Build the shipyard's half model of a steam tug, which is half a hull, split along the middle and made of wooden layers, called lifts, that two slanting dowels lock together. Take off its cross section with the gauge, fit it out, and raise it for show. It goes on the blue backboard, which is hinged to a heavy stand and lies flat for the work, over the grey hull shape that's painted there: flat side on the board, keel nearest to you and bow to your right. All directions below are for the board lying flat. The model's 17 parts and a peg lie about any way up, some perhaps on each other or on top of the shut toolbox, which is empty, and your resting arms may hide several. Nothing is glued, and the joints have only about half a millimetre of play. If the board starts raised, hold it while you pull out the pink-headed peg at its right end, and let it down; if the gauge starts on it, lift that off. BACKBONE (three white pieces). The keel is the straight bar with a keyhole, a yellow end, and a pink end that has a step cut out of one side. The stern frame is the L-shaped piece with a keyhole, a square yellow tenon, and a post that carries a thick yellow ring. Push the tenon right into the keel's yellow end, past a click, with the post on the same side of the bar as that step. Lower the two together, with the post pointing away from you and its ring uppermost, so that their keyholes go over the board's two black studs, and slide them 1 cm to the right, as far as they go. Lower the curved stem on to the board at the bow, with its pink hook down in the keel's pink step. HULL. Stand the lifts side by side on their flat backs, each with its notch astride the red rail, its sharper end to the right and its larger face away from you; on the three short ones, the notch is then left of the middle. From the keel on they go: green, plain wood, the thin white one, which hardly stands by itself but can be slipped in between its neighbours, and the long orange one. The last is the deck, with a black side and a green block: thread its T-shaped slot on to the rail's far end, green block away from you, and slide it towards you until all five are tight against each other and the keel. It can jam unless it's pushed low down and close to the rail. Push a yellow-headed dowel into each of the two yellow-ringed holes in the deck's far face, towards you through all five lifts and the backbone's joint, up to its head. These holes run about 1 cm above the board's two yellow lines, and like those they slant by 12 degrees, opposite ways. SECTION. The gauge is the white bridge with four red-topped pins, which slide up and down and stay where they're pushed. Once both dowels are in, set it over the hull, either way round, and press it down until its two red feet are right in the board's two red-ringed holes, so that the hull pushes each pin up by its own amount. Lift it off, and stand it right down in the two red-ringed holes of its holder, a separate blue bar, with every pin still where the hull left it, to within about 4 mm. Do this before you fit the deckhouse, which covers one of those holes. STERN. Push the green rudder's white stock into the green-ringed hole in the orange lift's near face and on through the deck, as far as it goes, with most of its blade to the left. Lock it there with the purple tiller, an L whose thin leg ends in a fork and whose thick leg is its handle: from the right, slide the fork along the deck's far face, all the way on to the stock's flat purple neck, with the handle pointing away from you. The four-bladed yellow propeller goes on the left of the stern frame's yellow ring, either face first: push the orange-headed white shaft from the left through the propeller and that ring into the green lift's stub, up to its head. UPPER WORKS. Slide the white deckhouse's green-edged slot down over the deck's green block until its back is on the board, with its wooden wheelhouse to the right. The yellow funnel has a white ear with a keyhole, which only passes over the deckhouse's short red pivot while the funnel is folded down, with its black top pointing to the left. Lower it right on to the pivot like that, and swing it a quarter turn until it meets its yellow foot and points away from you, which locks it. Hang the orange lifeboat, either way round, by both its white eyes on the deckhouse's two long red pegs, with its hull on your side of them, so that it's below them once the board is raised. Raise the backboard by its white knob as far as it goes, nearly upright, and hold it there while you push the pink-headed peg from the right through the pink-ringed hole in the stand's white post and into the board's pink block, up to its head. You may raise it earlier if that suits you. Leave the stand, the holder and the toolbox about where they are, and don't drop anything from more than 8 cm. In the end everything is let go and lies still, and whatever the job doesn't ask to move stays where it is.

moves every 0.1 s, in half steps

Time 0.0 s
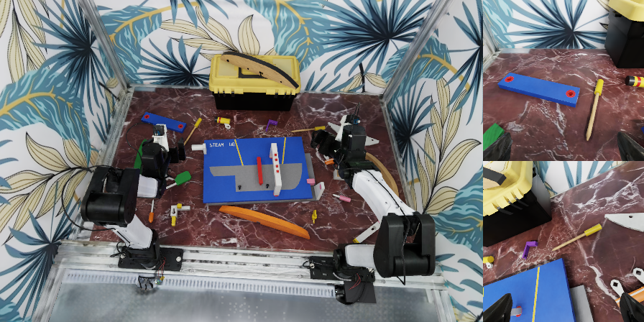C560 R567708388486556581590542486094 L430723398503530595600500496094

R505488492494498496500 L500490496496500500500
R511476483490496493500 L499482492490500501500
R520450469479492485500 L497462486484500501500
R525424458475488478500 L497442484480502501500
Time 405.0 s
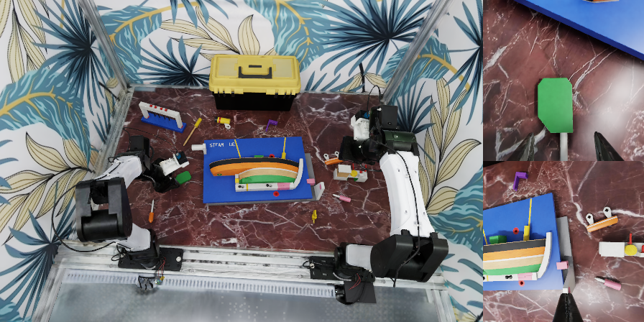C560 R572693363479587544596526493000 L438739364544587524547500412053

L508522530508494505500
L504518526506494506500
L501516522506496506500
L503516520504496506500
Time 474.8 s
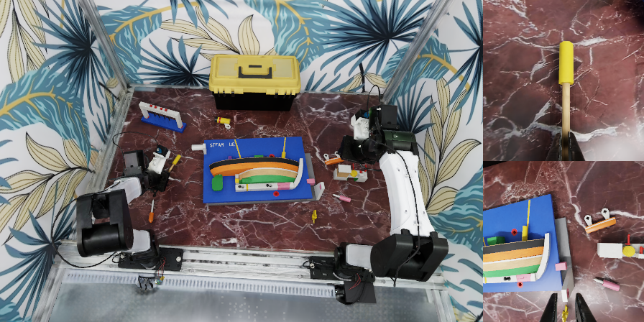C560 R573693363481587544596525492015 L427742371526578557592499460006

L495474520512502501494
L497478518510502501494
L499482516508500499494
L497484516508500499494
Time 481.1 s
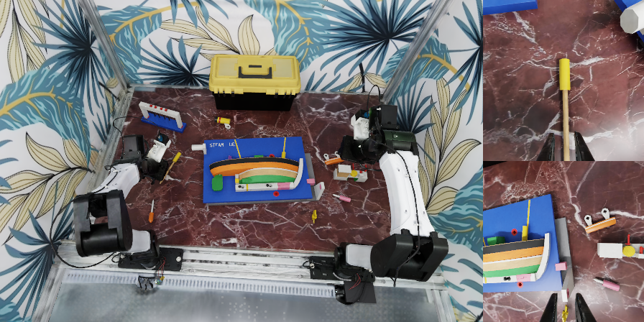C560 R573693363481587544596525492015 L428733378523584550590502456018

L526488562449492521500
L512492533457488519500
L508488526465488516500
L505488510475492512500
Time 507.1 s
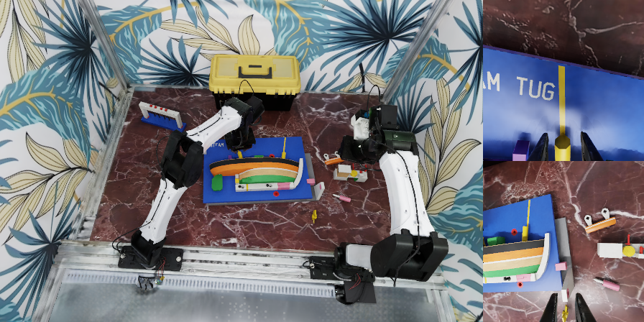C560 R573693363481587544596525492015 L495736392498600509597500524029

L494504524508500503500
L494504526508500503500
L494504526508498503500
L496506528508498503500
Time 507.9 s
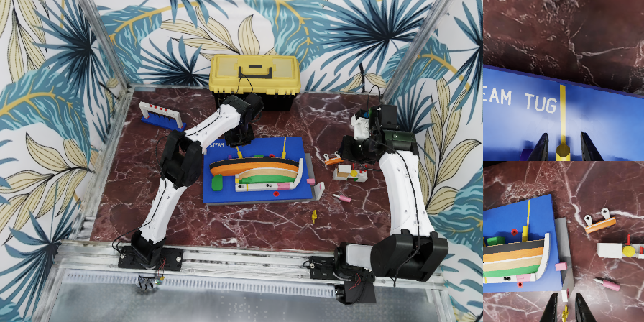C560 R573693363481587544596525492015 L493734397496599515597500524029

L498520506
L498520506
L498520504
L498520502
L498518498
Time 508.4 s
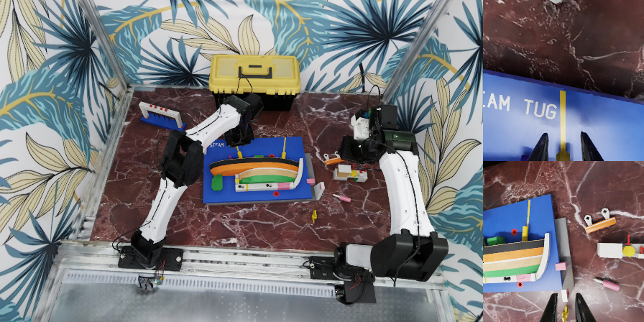C560 R573693363481587544596525492015 L493735397496599515597501525029

L500510498
hold
hold
hold
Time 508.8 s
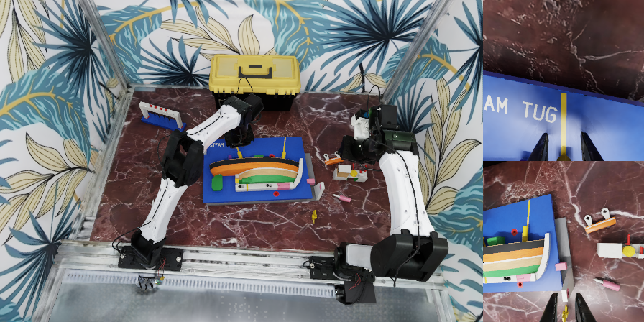C560 R573693363481587544596525492015 L493736397495599514597501525029

L500498500500500498471
L502498500500500498471
L500498500500500500488
L500500498
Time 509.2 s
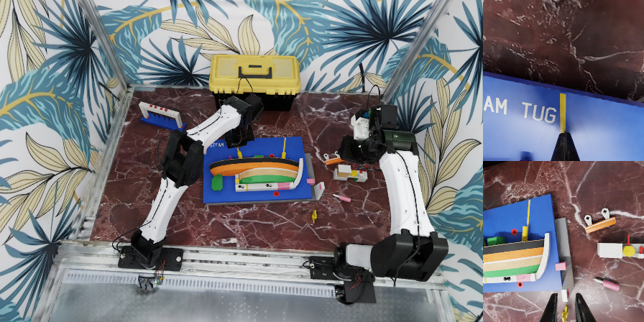C560 R573693363481587544596525492015 L493736398495599514597501525000

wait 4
L503500486496502500500
L506502472494502498500
L509502459492502499500
L511502449492502499500
L516494441492502497500
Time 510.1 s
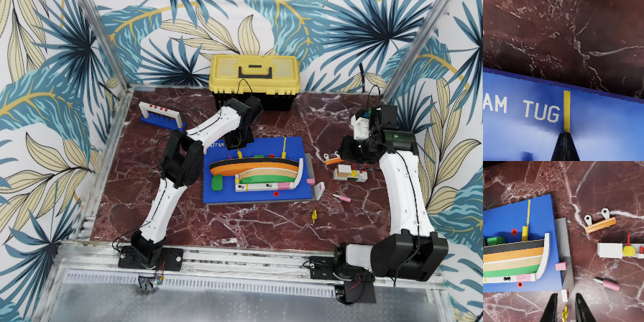C560 R573693363481587544596525492015 L493738395495599514597502524000

L520496433490502499500
L519498425482502497500
L519502415474504498500
L519504399464506498500
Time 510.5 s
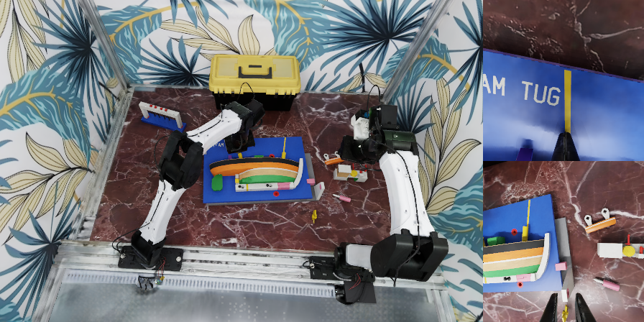C560 R573693363481587544596525492015 L493737392495599513597502524000

L521508384458508499500
L519506391460506499500
L517506393460506499500
L517506393460506499500
L517506393460506499500
L517506393460506499500
L517506393460506499500
L513504419470504498500
L510500437478502499500
L509498453484502499500
L509498453484502499500
L508496465488500499500
L506496476492500499500
L505494484494500498500
L503494490496498498500
L504492494498498498500
L504492500500498498500
L504492504502498498500
L503490510504498498500
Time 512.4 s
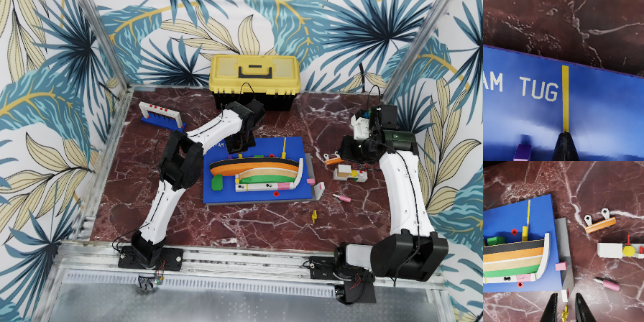C560 R573693363481588544596525492015 L494737392495599513597502524000

L505492508
L505492508
L504494506
L502496504
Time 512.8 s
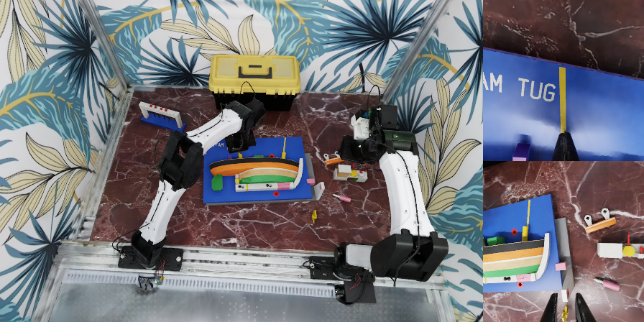C560 R573693363481588544596525492015 L494736392496599514597501524000

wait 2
L499474508502498500540
L495450512502498500540
L469412520508488507540
L441388522511480517526
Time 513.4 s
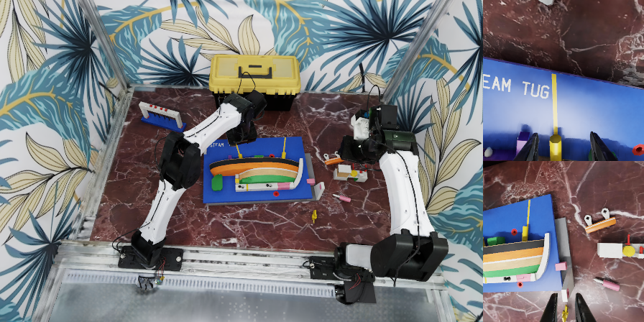C560 R573693363481588544596525492015 L495726397498598520597497525052

L404394528518464531518
L376406534523452539506
L350454540527442548500
L339488549529436552500
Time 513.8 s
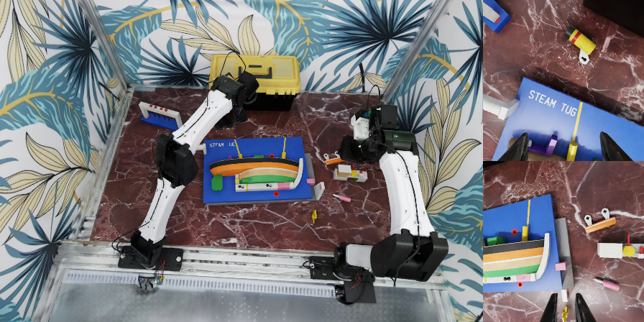C560 R573693363481588544596525492015 L480710405479592532589504546063

L335506555536432554500
L340502562544432553500
L344500568548432553500
L346500572550432555500
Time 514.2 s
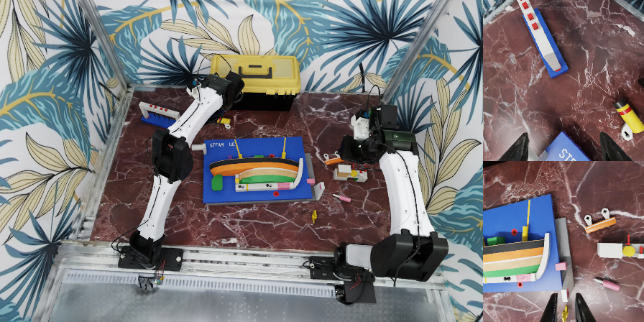C560 R573693363481588544596525492015 L457711415447577536566511574063

L360508567549438551500
L371512556545444547500
L396516535535456540500
L418516527530464534500
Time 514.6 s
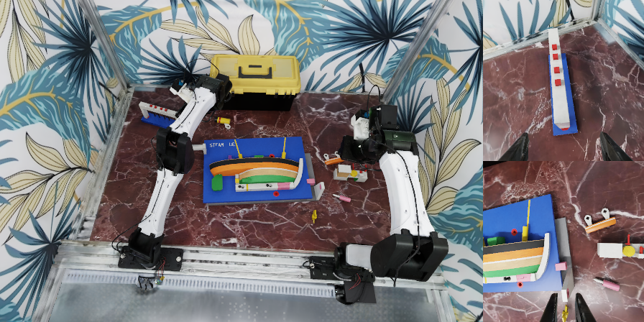C560 R573693363481588544596525492015 L439716425424557532541504591063

L443512512520476527500
L460506505513484521500
L476498496505490516500
L486492495503494512500
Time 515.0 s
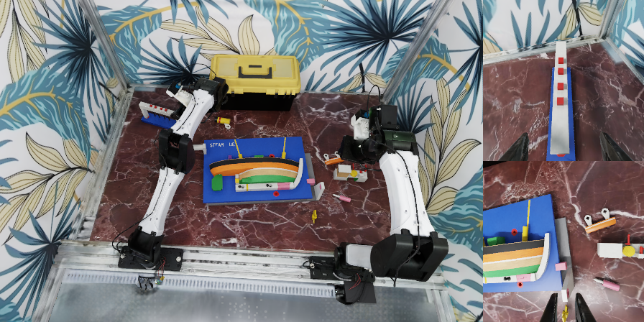C560 R573693363481588544596525492015 L434718428418549530533498594063

L490494493499496510500
L487500487493498510500
L489500487491498511500
L491502487491498509500
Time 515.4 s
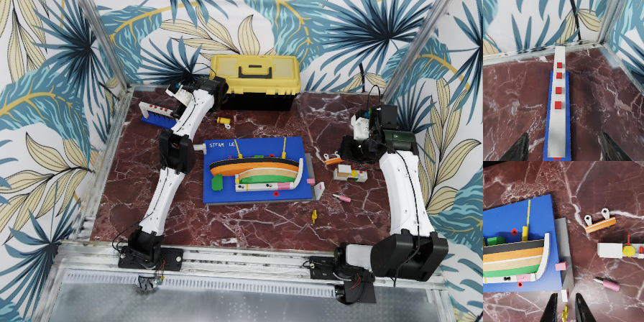C560 R573693363481588544596525492015 L433717428417547531532495595063

L491504487488498507500
L493506486488500507500
L493506486488500505500
L493504486488500505500
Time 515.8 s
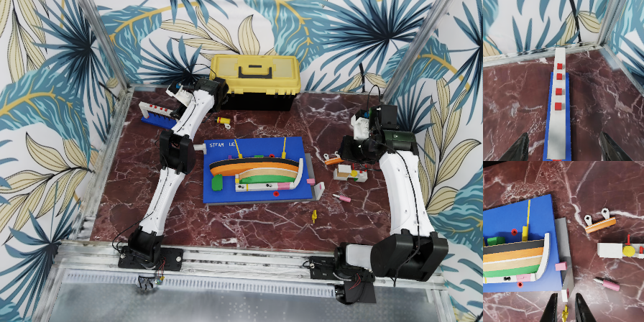C560 R573693363481588544596525492015 L433718428417546530532496595063

L495504486488500503500
L495502486488500503500
L495500486490500503500
L495500486490500503500
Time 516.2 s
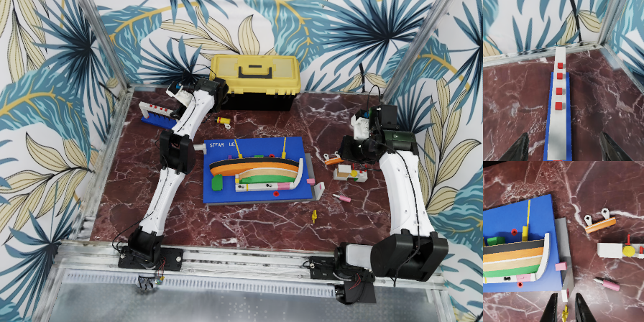C560 R573693363481588544596525492015 L433718428416546530532497595063

L495498486490500503500
L495498486490500503500
L495496488490500503500
L495496488492500503500
L495496488492500503500
L497496488492500503500
L497496488492500503500
L497496488492500503500
L497496488492500503500
L497496488492500503500
L497498486490500503500
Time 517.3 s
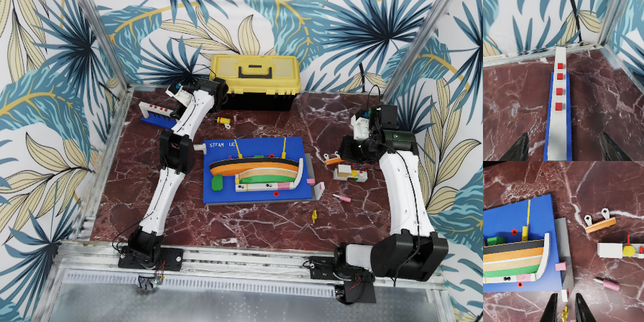C560 R573693363481587544596525492015 L433718428417546530532496595063

L495500486490500503500
L495500486490500503500
L495500486490500503500
L489504489488500503500
L481508491488500501500
L474512494488500499500
L470508500492500497500
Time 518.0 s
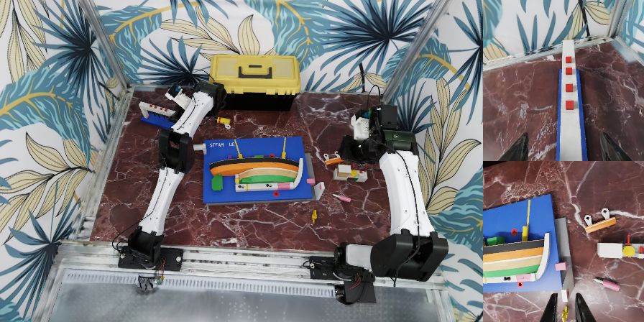C560 R573693363481587544596525492015 L429724425415546524532510594063

L477484516507500490500
L486470533521502485500
L493472541527502484500
L495480548531502482500
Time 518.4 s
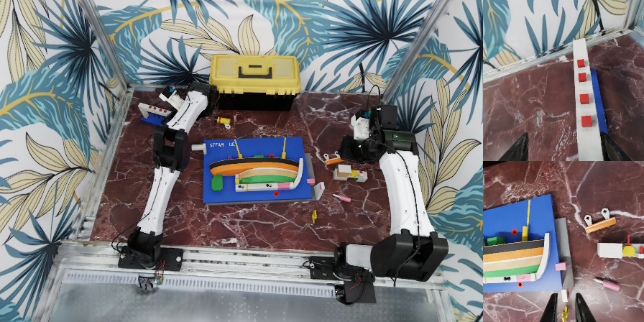C560 R573693363481588544596525492015 L424724422414548518531520593063

L497486554535502482500
L497490554535502482500
L498486556539502481500
L500482560541502481500
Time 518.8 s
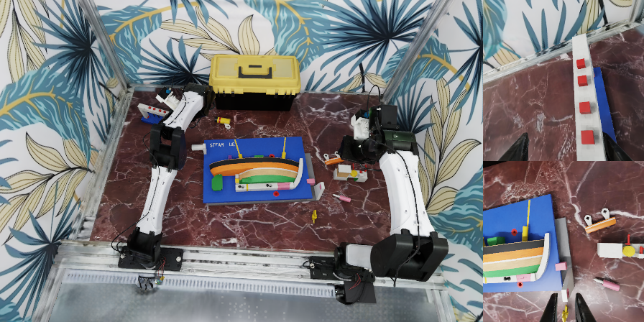C560 R573693363481588544596525492015 L421727422415550516531522592063

L506476560543502483500
L506474562543502485500
L506476560541502485500
L506476558541502485500
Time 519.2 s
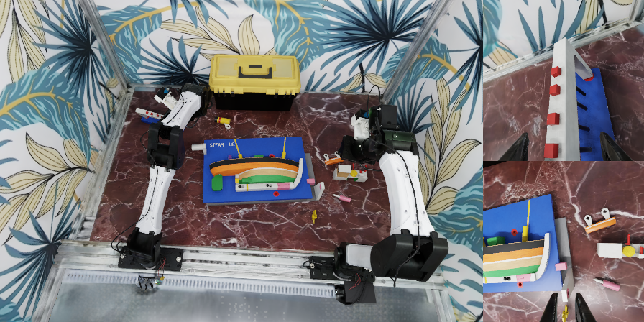C560 R573693363481588544596525492015 L419728423416551517531522592063

L504476558541500485500
L502476558541500485500
L504474560543502485500
L508474560543502485500
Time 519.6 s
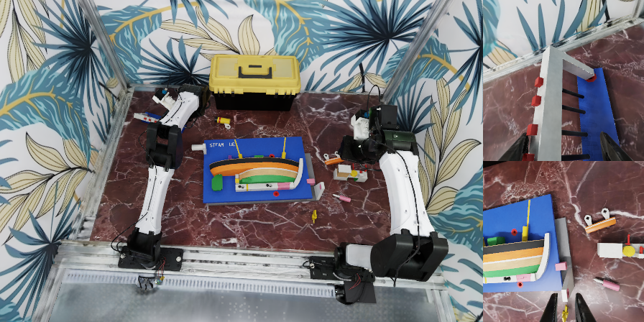C560 R573693363481588544596525492015 L418729423416552516532523592063

L510470559543502487500
L512466561545500487500
L512466561545500487500
L512466561545500487500
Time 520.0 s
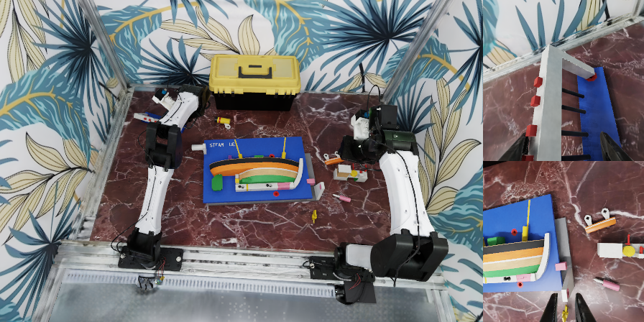C560 R573693363481588544596525492015 L418729423417553516532522592063

L512468559545500487500
L512472555541500489500
L511480547536500492500
L511496539526500494500
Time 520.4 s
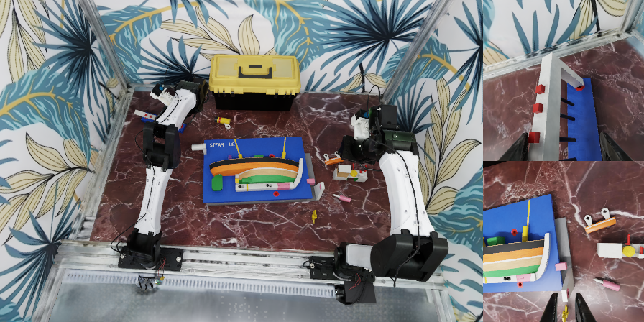C560 R573693363481588544596525492015 L418725427418553522532511594063

L512504531520500495500
L510506525516500497500
L507510520512500497500
L507512514508500497500
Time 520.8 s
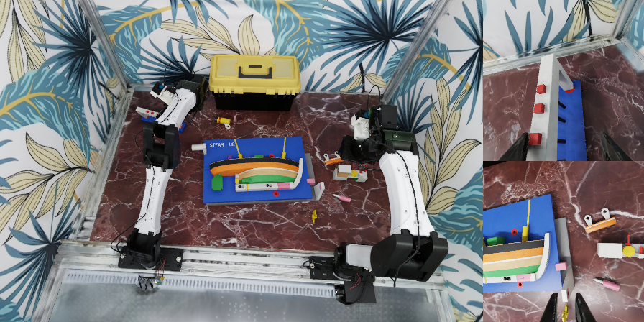C560 R573693363481588544596525492015 L419724430419553526532503595063

L504512506
L504512502
L502512498
L502512496
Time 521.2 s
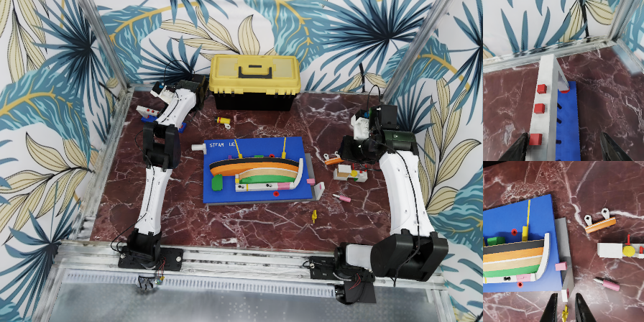C560 R573693363481588544596525492015 L419724431420553527532501595063

L502512496
L500512496
L500512496
L500512496
L500510496
L500508496
L500504496
